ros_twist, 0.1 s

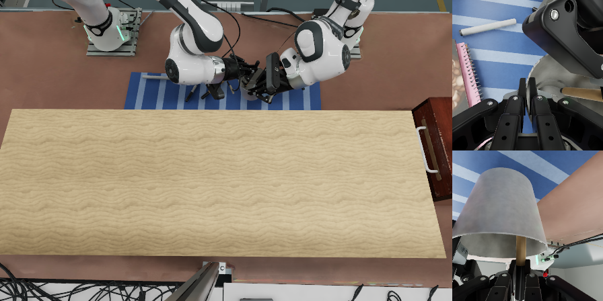R 263 116 177, -42 72 -55, -87 -50 0, 14. L 343 113 147, -10 -71 -69, -99 0 14, 7. Camera 880 27 1034, -32 -1 -95, -1 100 -1

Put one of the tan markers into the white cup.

right_twist: {linear: {x: 0.000, y: 0.000, z: 0.000}, angular: {x: 0.00, y: 0.00, z: 0.00}}
right_gripper: {position: 0.000}
left_twist: {linear: {x: 0.000, y: 0.000, z: 0.000}, angular: {x: 0.00, y: 0.00, z: 0.00}}
left_gripper: {position: 0.000}
